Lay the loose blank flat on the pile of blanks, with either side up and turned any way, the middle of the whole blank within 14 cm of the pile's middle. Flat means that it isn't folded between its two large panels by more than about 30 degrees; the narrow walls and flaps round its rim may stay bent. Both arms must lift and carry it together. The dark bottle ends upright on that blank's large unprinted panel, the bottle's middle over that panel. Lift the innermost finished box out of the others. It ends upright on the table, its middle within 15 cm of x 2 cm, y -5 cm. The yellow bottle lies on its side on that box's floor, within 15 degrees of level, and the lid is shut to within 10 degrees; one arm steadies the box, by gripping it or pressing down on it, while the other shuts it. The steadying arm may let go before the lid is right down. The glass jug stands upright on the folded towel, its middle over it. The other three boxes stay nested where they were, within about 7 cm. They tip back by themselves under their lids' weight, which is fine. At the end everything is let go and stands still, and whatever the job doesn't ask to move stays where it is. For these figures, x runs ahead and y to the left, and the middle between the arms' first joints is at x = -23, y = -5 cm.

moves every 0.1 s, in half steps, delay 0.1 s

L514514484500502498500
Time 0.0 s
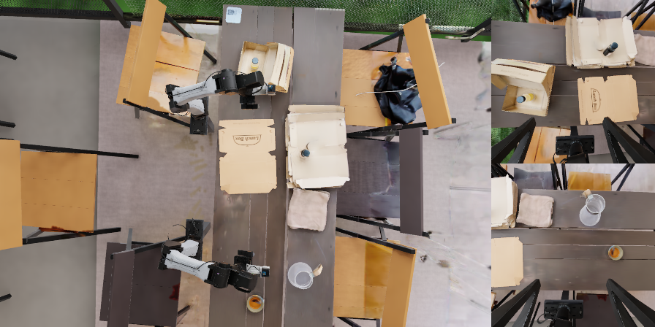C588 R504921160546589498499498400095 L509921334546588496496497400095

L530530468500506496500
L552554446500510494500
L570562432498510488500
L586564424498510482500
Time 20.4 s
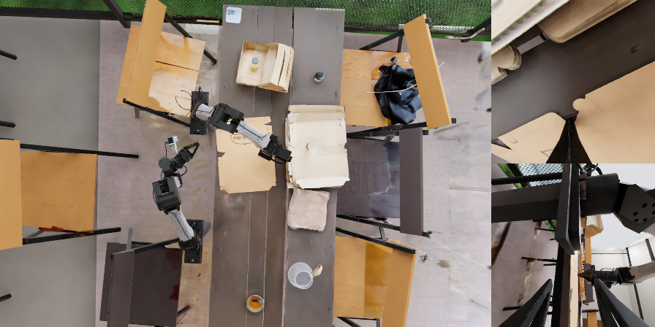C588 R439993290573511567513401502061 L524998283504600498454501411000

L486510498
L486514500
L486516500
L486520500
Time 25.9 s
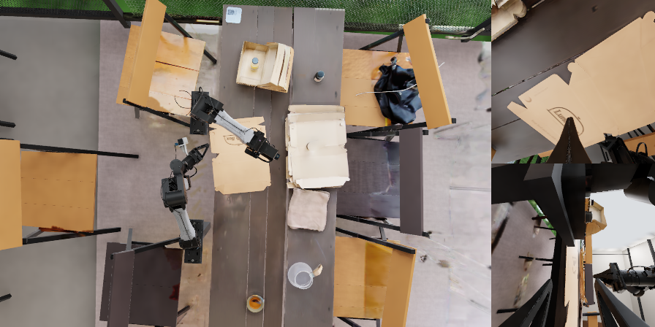C588 R451994290572512569514401503061 L509980285504600498453500412000

R544516524502492498500
R556518518
R544508512
R528502510504494500500
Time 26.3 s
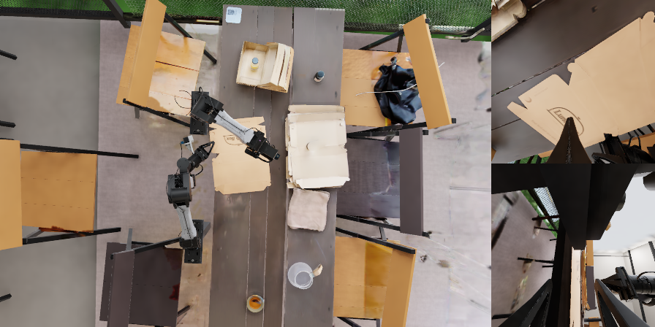C588 R459998292571513569514401504061 L509980285504600497453500412000

R510496510504492500500
R506494508504494498500
R506492506504496498460
R504490504504498498460
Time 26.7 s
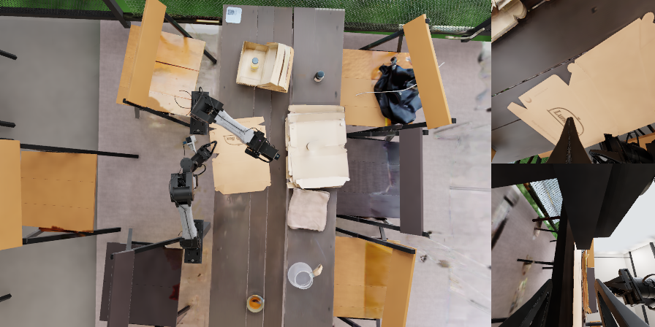C588 R459999293569513571514401505042 L509980285504600497453500412000

R506486502504500498460
R510482500504502498478
R512484498502504498493 L496500506494494502540
R512494494 L494498510488490504540
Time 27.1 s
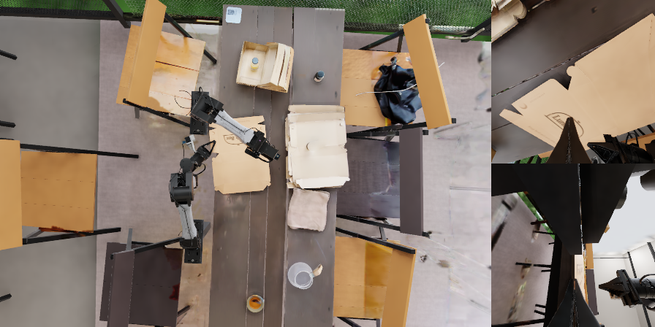C588 R458997294568510572514401501001 L509980285504600497453500412007

R512490494 L488496518478482508540
R512486494 L482492526468474510522
R514476494498502504500 L482484530462470510514
R514466492500502510500 L482478524458468510500
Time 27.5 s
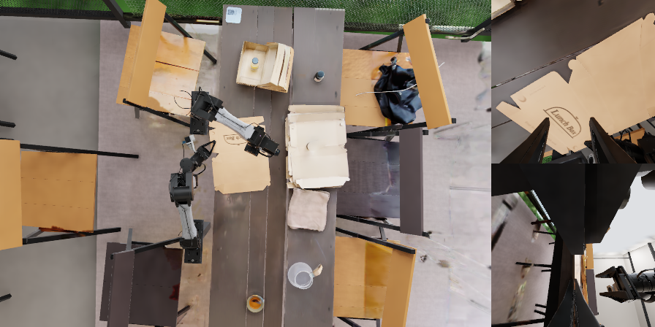C588 R458997294568511572514401502001 L507982288500599489460490409058

R516444490502500522500 L482478518456468510500
R518426492508500532500 L480482516454468512500
R520414488510502540500 L478482514454468512500
R518418484512502544500 L480480514454468512500
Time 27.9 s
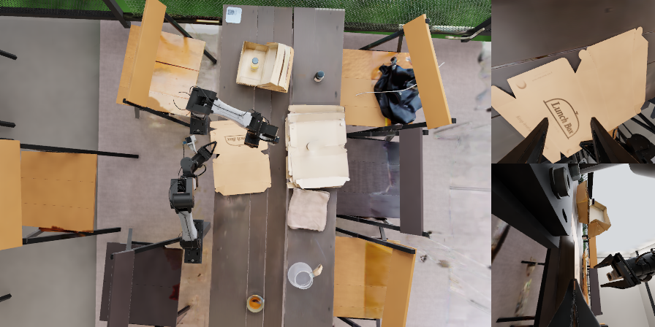C588 R460990292568517572523403501001 L505980293498595470476470408060

R524450458506510538500 L480478512454468510500
R532480438502516530500 L482476512454470510500
R526506444496514520500 L486480504464478506500
R528510444496518512500 L488480502468482506500
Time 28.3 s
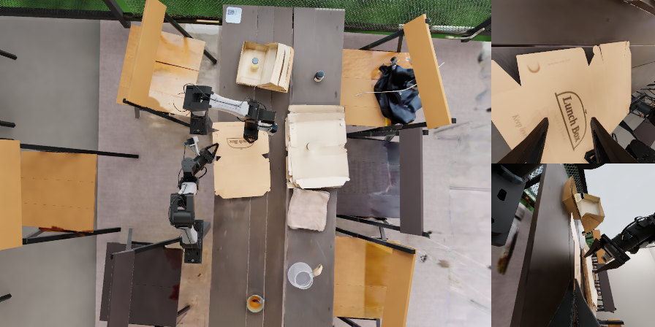C588 R464980287568526569540408495001 L502979297499587450495450413060

R530498448500520506500 L488482500470484506500
R532486446504522504500 L486482506472482506500
R532480454506522502500 L486482504476484504500
R530478460508520500500 L488482500478488502500
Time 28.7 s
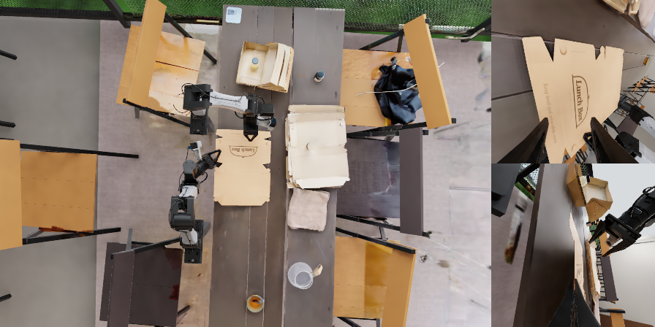C588 R466983281571529564542409496001 L501978298500582442503442418060

R526480464508518500500 L492484498482490500500
R524480464506516500500 L492486500484492500500
R524478468508514500500 L492488500486492500500
R522476472508514500500 L492486502488494500500
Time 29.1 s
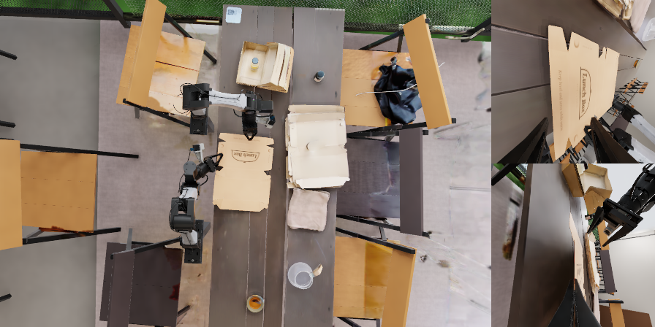C588 R469983277575529559541409493001 L501977299501578438507438422060

R522478472506514500500 L492488500488494500500
R520478472506514500500 L492488502488494500500
R518478476506510500500 L490488500490494500500
R516480480506508498500 L490488500490496500500
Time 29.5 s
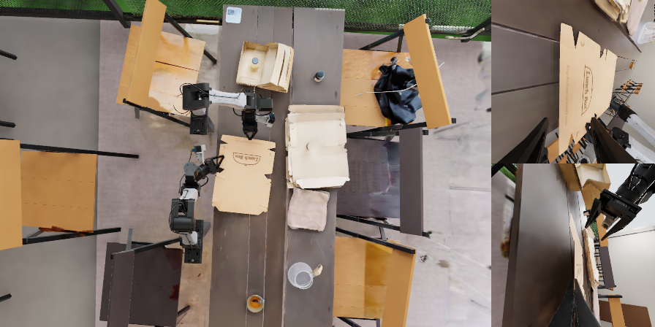C588 R470982274577529556541409491001 L501977299502576435509435424060

R514482484506506498500 L492490498492498500500
R512480488506506498500 L492490498492498500500
R510480490506506500500 L492490498494498500500
R510480490508506500500 L492490498494498500500
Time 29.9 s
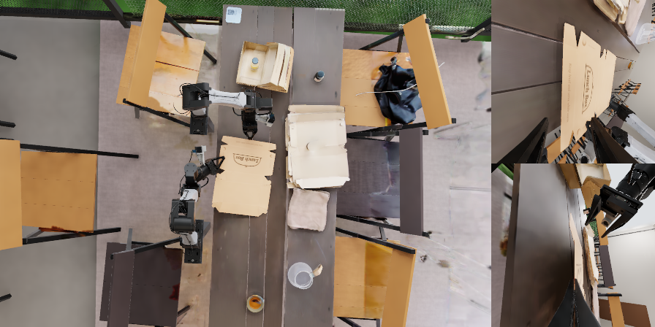C588 R471982274578529556541409491001 L501977299503576435509435425060

R510482492506506500500 L492492498
R506488494 L492494500
R502494498 L494498500
hold
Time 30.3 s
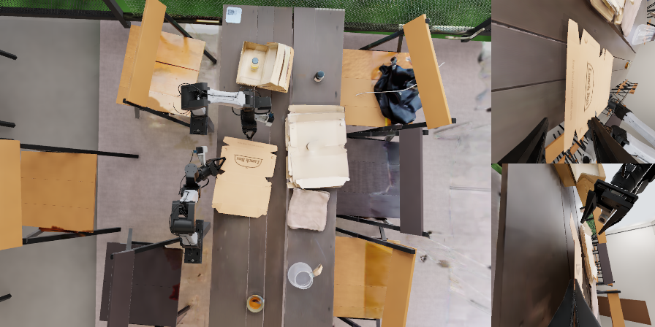C588 R472980273579527554540409487001 L500975299503574433510433427060

hold
hold
hold
L506516484500500496500
L510530466502500494500
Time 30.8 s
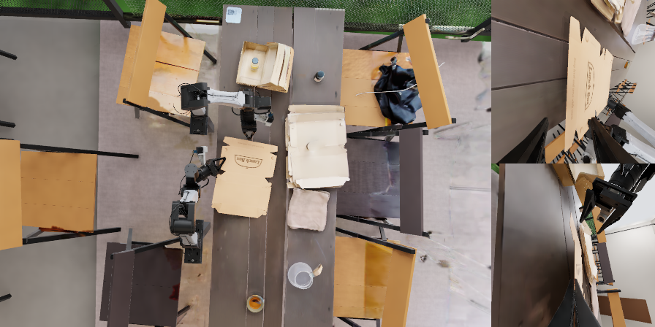C588 R472980272579527554540410487001 L499976299503574433510433427060

L516540452502500492500
L524540442502500488500
L526532448502496490500
L522526452502494492500
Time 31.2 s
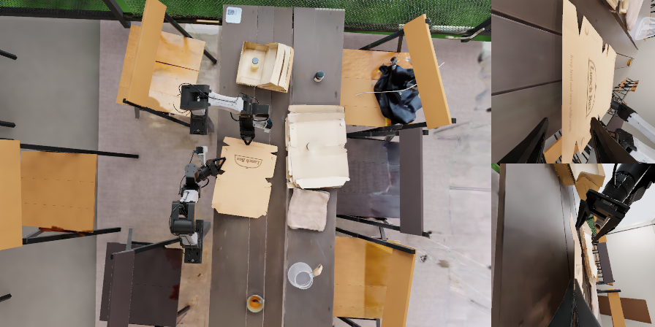C588 R472980272579528554540409487001 L498981292502573432507432427060

L522518464504492494500
L520516474504492496500
L520512488504492496500
L518510496506494496500
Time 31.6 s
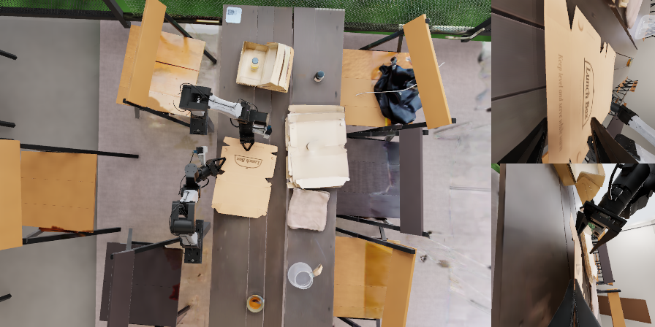C588 R472980272579528554540409487001 L498983286503573431507431428060

L514510498506496496460
L512508498506496498460
L510508498504498498460
L508506498504498498479
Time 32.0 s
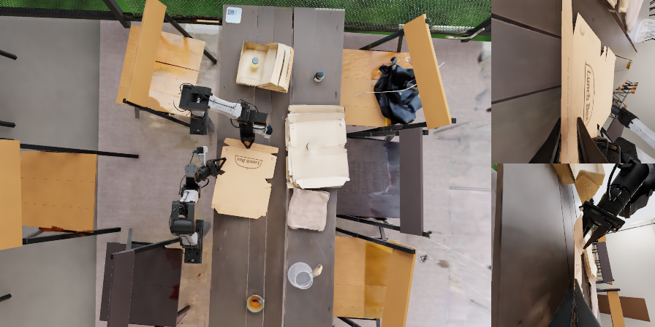C588 R472980272580528553540409487001 L499983286505573432507432427015

L508506498504498498493
L508506500
R498498504 L508504502
R498496504 L508502502
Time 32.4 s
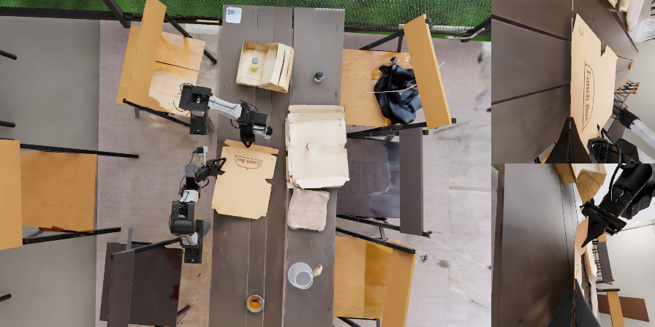C588 R472980272580528553540409488001 L499984285505574433507433427002

R496492504500496494500 L506494502498498494500
R496488506498498490500 L504486504496498488500
R494482506492498482500 L500474504490498480500
R492476506492498478500 L500462504486500474500
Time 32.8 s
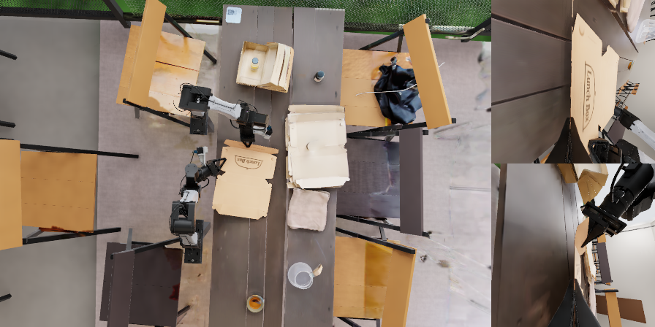C588 R472981272580528553538408491001 L499984286507573433506432427002

R492472506494500476500 L498460502486500476500
R494474506494500478500 L500462500484500478500
R494478504496500480500 L500466498486502480500
R494480506498500480500 L500468500486502480500
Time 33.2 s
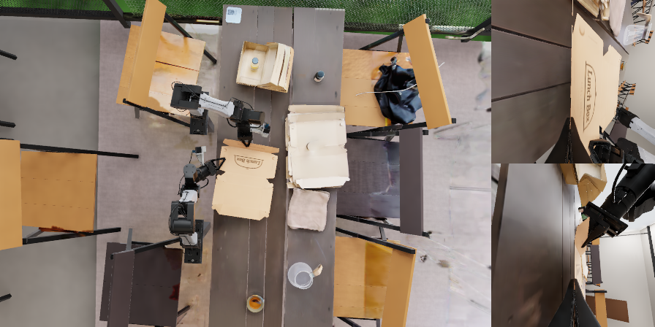C588 R472978272581524553530405498001 L498980286515569429500428430002

R494482506498500482500 L500470498486502482500
R494482506498500482500 L500470498486502482500
R494484504500500486500 L500472498488502484500
R494486506504500490500 L500478498490502488500
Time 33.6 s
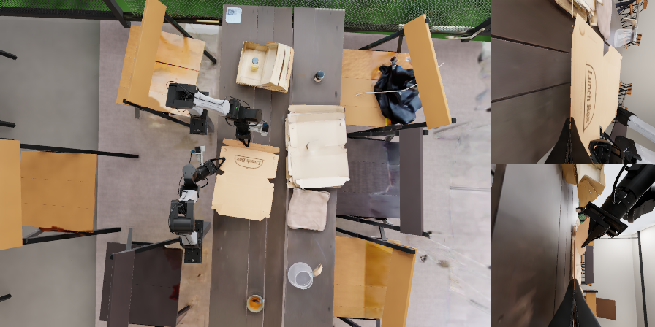C588 R472976272583520552522402503001 L498977286521565426495426433002

R494490506506500494500 L500484498492502492500
R492492506508500496500 L500488498494502496500
R492492506508500498500 L498488500494502496500
R492494506508500498500 L498490500496502496500
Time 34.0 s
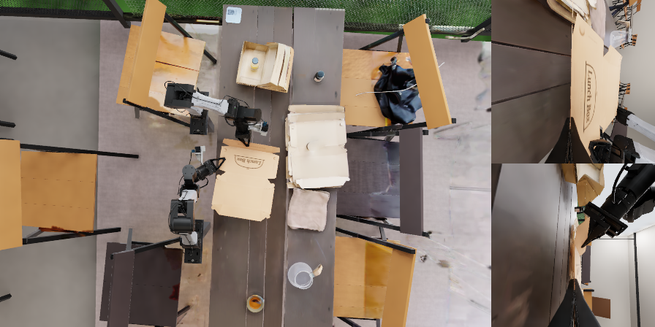C588 R472976272584518551519402505001 L499976286522562425493425435002

R494494506508498498500 L498490500
R494496506506498500500 L500494500
R496496506
R496496506
